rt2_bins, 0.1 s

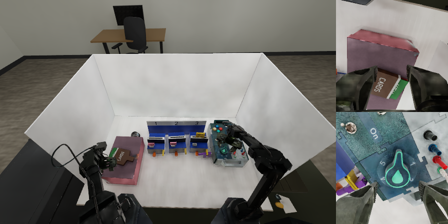R 373 -308 139, 0 0 -100, -49 -87 0, 59. L 179 406 228, 9 2 -100, -19 98 0, 49. Camera -123 36 1010, 69 4 -72, 3 -100 -3

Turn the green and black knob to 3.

0 128 128 122 128 128 128 31 128 128 128 128 128 128 65
